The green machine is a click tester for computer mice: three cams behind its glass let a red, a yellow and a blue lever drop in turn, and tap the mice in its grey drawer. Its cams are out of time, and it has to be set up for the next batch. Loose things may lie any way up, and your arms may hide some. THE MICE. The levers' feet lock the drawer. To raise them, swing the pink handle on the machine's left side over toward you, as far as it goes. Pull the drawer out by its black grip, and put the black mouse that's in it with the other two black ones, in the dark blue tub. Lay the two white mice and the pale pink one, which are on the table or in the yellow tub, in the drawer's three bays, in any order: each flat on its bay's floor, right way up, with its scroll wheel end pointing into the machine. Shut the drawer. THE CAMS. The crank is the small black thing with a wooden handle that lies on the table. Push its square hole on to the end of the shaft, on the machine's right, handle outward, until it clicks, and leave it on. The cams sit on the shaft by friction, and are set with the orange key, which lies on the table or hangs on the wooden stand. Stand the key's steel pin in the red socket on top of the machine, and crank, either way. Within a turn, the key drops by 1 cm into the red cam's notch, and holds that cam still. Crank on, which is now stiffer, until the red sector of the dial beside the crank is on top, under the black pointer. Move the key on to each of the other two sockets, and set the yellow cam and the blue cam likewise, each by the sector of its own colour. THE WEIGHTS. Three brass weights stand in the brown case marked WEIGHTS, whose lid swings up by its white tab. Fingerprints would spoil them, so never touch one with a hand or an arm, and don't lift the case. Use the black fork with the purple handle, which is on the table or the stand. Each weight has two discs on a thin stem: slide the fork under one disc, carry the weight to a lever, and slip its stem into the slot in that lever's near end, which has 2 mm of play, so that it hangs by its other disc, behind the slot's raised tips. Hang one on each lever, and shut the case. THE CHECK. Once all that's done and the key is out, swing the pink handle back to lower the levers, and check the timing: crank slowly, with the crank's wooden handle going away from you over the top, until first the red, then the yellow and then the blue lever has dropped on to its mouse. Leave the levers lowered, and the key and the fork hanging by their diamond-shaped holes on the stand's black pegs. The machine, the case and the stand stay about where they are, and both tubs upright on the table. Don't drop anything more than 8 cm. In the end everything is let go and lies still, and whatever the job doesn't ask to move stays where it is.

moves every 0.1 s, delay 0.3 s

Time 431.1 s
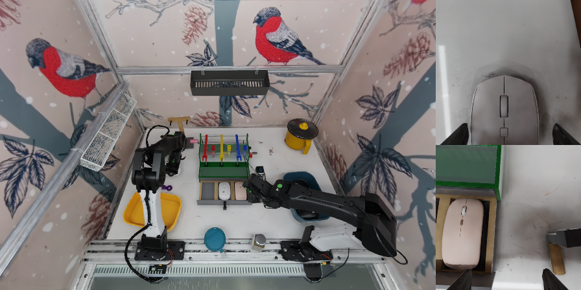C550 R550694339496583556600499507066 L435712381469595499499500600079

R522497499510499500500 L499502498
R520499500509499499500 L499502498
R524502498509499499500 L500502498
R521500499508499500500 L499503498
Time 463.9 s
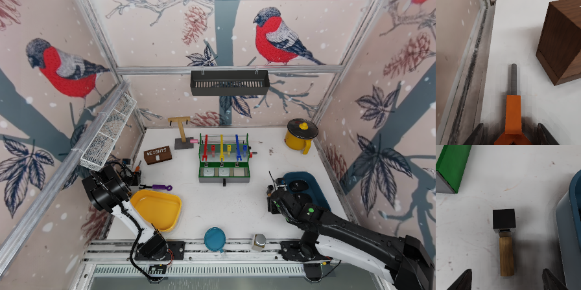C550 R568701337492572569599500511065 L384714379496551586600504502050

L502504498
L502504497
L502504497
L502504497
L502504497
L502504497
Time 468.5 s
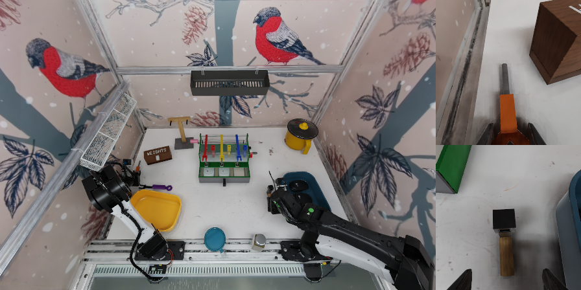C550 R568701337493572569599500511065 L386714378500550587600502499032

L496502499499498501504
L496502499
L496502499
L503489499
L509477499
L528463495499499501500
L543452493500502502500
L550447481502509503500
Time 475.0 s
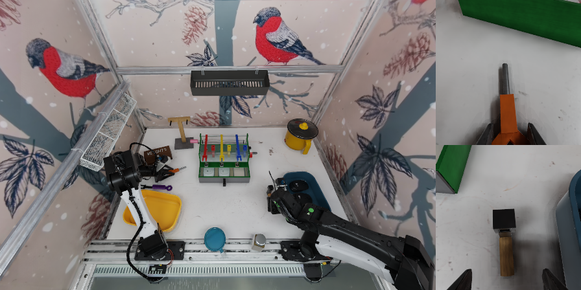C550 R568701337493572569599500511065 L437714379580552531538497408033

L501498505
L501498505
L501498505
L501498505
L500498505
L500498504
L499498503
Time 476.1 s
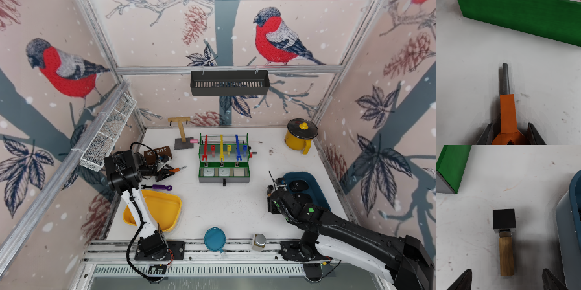C550 R568701337493572569599500511065 L437714380579552532537499407032

L499498502
L499498502
L499498502
L499498502
L499498502
L499498502
L499498502
L499498501
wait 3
L500498500500499499524
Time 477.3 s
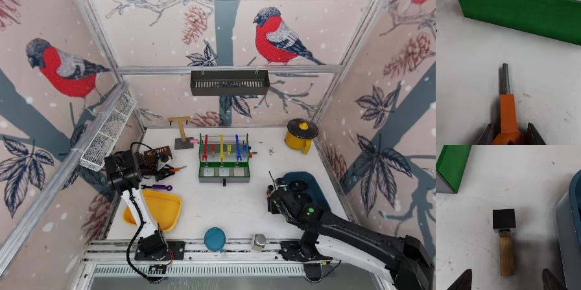C550 R568701337493572569599500511065 L437714380579552532537500407032

L500498500500499499524
L500498500500499499515
L500498499
L501498499
L501498499
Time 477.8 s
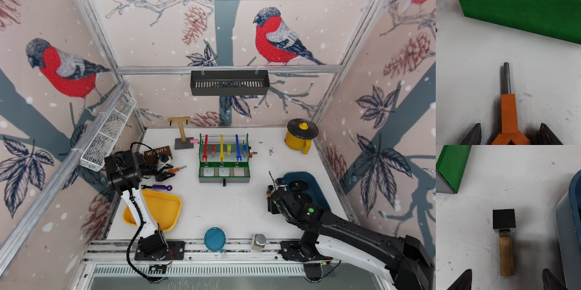C550 R568701337493572569599500511065 L437714380579553532537500407055

L501498499
L501498499
L501485499
L501471499
L501462499493492496500
L501454500488484494500
L502461501480475492500
L503474500474468489500
L503487501469463487500
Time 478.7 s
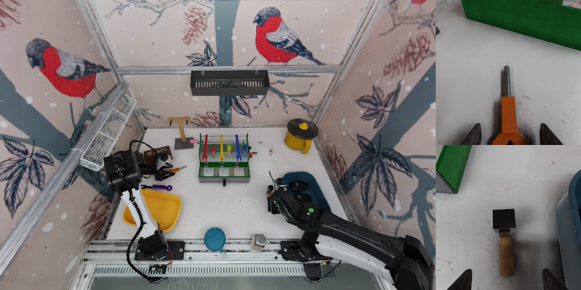C550 R568701337493572569599500511065 L437707381577553535545493411055

L501492504468461487500
L499490508469459488500
L497488510471459489500
L497488510471458489500
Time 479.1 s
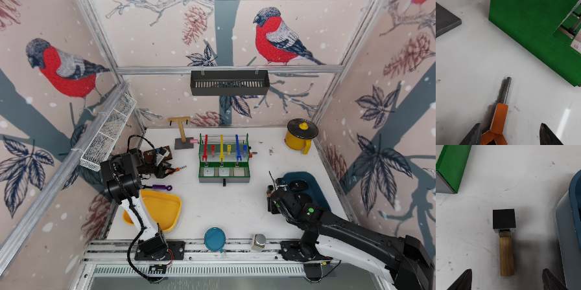C550 R568701337493572569599500511065 L439705379571557542568461438055

L496489509471458489500
L496490507470457489500
L496490506470457489500
L496491505470457489500
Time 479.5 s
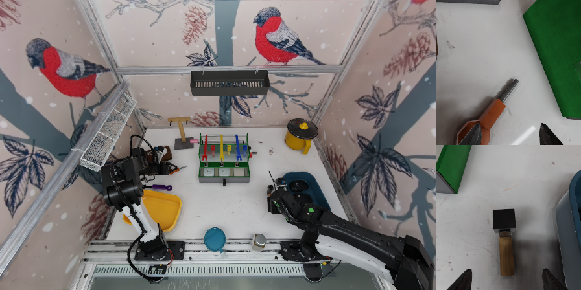C550 R568701337493572569599500511065 L440704380561564547578442477055

L496491504470457489500
L496490503470457489500
L496487504470457490500
L496486504470457490500
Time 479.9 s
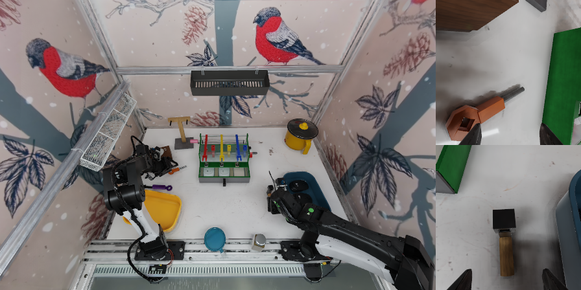C550 R568701337493572569599500511065 L440705380550573546570434528055

L496488502470457490500
L496492499468457489500
L497498496466457489500
L499502494464458488500
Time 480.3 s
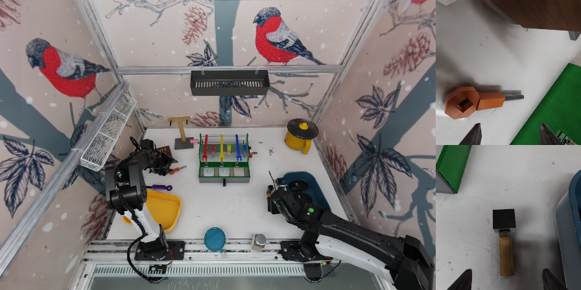C550 R568701337493572569599500511065 L440702382541581541544443569055

L500502492464458488500
L501500491464458488500
L501499490464458489500
L502508489471467491500
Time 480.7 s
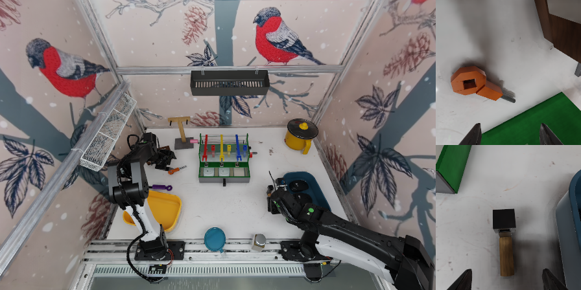C550 R568701337493572569599500511065 L440701384538588529506466594055

L502518488478476494500
L502516488486485496500
L501510491492491498500
L501504492495495499500
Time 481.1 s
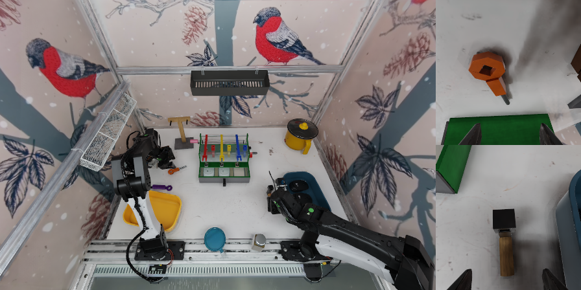C550 R568701337493572569599500511065 L440703384539590518472493596055

L501502494497497500500
L500501495
L500501495
L500501495
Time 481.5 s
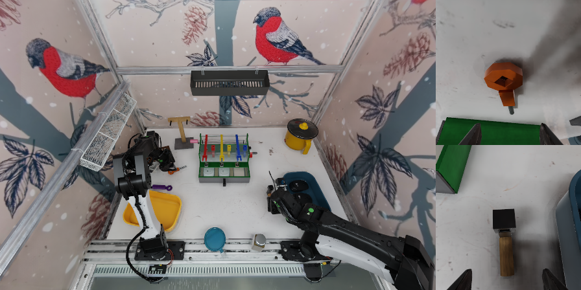C550 R568701337493572569599500511065 L440705383540590516466498594055

L500501495
L500502495
L500501495
L500500497
L500499498
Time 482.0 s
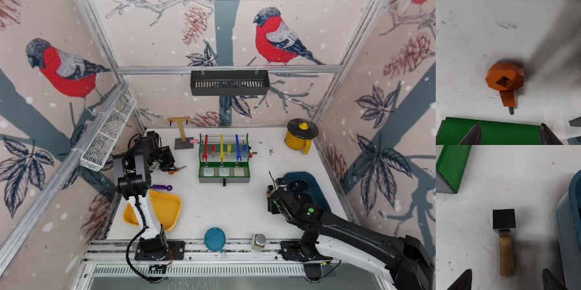C550 R568701337493572569599500511065 L440706382539591515465500594055

L500499498
L500499498
L500499498
L501498498
L500498498
L500498498
L500498499
L500498499
L500505500500497500494
L500511501501494501494
L499514502501493501489
L499511505502494501492
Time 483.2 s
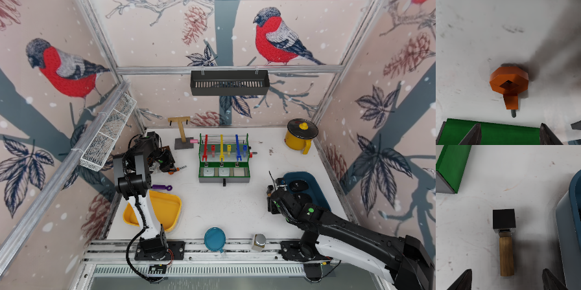C550 R568701337493572569599500511065 L440706382539591515464500593053

L498507509504495501495
L499507508503496501500
L499506505502498501500
L499506504
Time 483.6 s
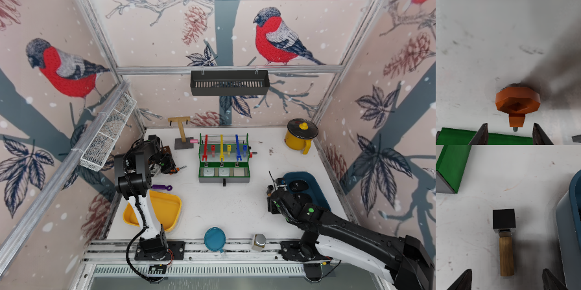C550 R568701337493572569599500511065 L440711382538591517459501591042

L500508502
L500511501
L500510500
L500507501
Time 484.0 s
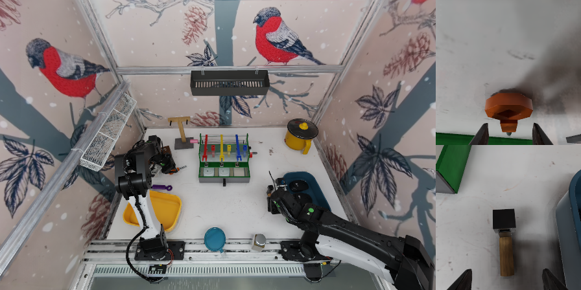C550 R568701337493572569599500511065 L440712383537591519457498590042

L500504501
L500503501
L500503500
L500503500
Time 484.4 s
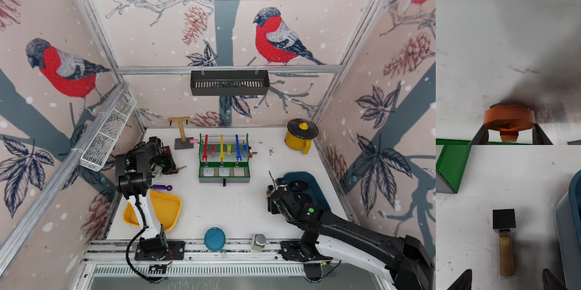C550 R568701337493572569599500511065 L440714383537591519457498590042

L500503500
L500503500
L500503500
L500503500
L500502500
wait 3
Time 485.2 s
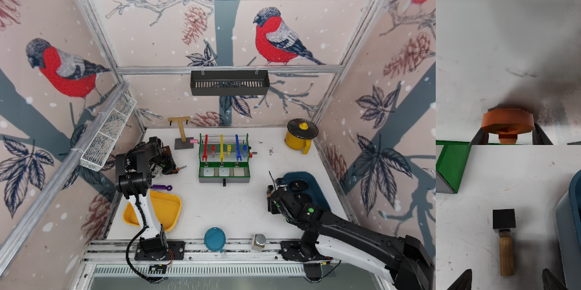C550 R568701337493572569599500511065 L440714383537591519457499590042

L500500500500500500493
L500500500500500500493
L500500500500500500486
L500500500500500500486
L500500500500500500486
L500500500500500500486
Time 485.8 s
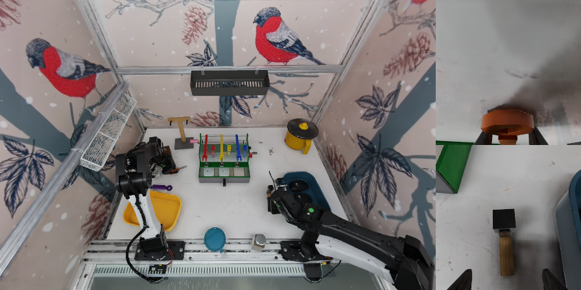C550 R568701337493572569599500511065 L440714383537591519457499590031

L500500500500500500488
L500500499500500500491
L500500499500500500491
L500500499500500500495
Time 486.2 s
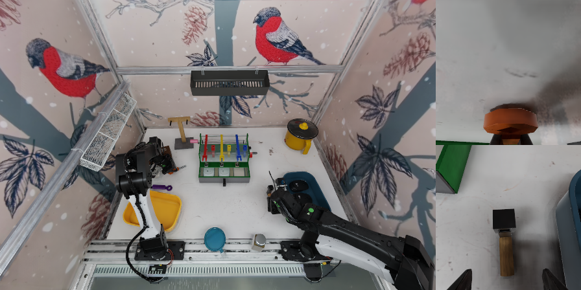C550 R568701337493572569599500511065 L440714383537591519457498590014

L500500499500500500495
L500500499500500500495
hold
hold
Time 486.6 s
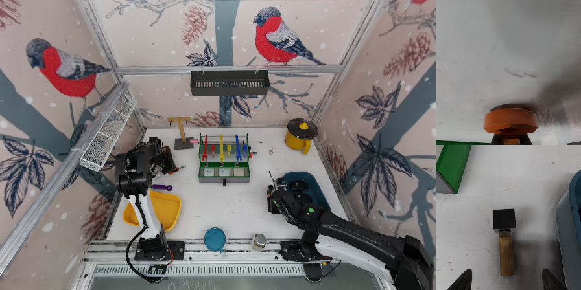C550 R568701337493572569599500511065 L440714383537591519457498590014

hold
L500486499
L500471499
L502449500501501501490
L503426502503503503490
L512415507510512511490
L521416505514521517490
L528428501515528523490
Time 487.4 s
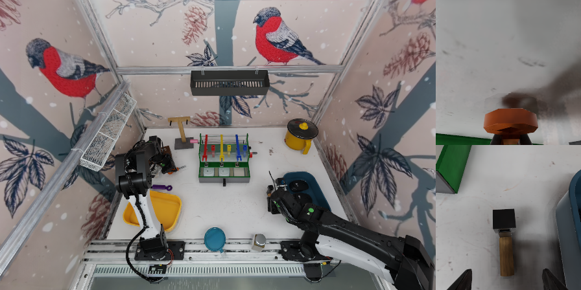C550 R568701337493572569599500511065 L440708383537592517457500590014

L528438499516532527490
L524444502517532530490
L522445504519532532490
L521446508522532533490
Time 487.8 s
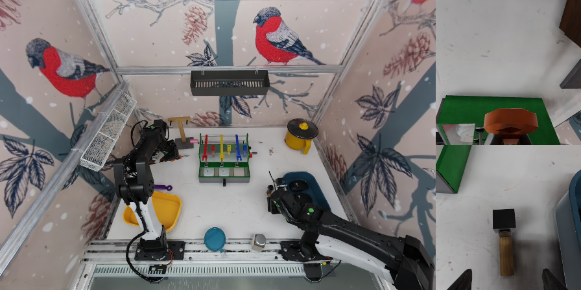C550 R568701337493572569599500511065 L451686386525594523482481596014

L521446509523532533490
L521448511524531534490
L521447514525530534490
L522448517526529534490
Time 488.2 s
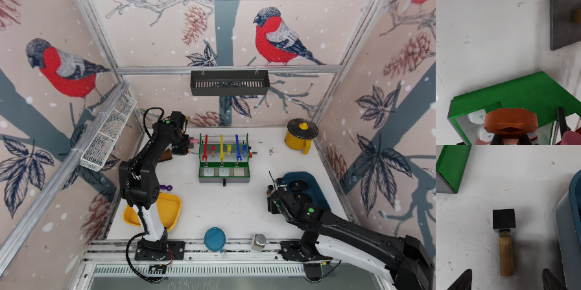C550 R568701337493572569599500511065 L462675386507595532523467592014

L523446520528528534490
L525445521529527534490
L527445522530526533490
L535449524532525531490
